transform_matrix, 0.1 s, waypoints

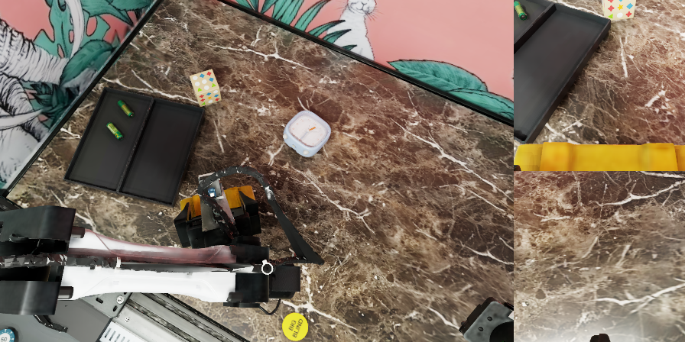R 279 -334 185, 48 -5 -87, -11 -99 0, 0. L 236 128 123, 60 56 -58, 66 -75 -4, 95. Camera 134 -11 753, 29 15 -94, 47 -88 0
right matrix: 0.868 -0.109 0.485 0.279 -0.096 -0.994 -0.053 -0.334 0.488 0.000 -0.873 0.185; gripper: 0.000
left matrix: 0.449 0.664 0.598 0.236 0.361 -0.747 0.558 0.128 0.817 -0.035 -0.575 0.123; gripper: 0.095

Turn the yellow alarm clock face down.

right matrix: 0.870 -0.102 0.482 0.279 -0.089 -0.995 -0.049 -0.334 0.484 0.000 -0.875 0.185; gripper: 0.001
left matrix: 0.403 0.659 0.635 0.241 0.334 -0.752 0.568 0.128 0.852 -0.017 -0.523 0.131; gripper: 0.096
